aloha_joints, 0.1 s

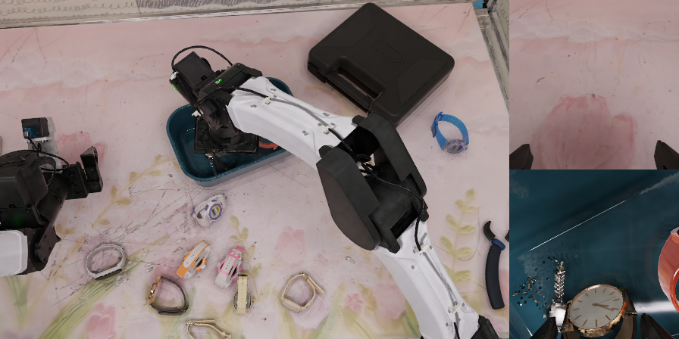R joints 41 137 115 -56 6 45, 400 17 32, 22 5 -97, -8 -99 -7, 60. L joints -1 92 23 39 -2 -1, 380 304 61, 86 2 -52, 3 -100 1, 89. Camera -20 -24 813, 42 -1 -91, -6 -100 -2
[-0.016, 1.607, 0.403, 0.674, -0.038, -0.014, 1.00, 0.713, 2.391, 2.003, -0.970, 0.108, 0.786, 0.68]

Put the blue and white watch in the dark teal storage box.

[-0.016, 1.607, 0.403, 0.674, -0.038, -0.014, 1.00, 0.710, 2.283, 2.005, -1.003, 0.110, 0.783, 0.69]
